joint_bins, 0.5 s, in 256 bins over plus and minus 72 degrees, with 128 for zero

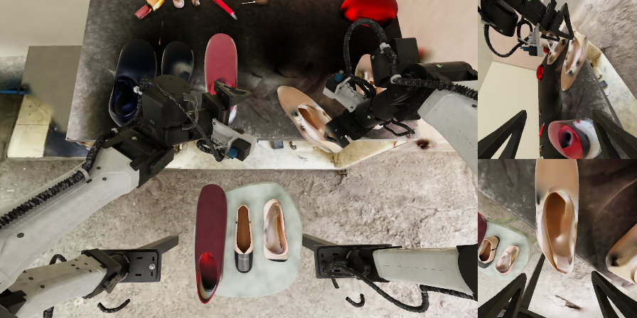R joints 4 100 78 -61 -6 -32, 343 -271 112, 12 11 -99, 58 -81 -2, 93. L joints -33 95 57 8 29 79, 345 -15 185, 38 -82 -42, -55 17 -82, 93. Camera 135 2 638, 23 -1 -97, -2 -100 1

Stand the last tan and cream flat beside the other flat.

128 128 128 128 128 128 252 150 107 143 73 132 111 254
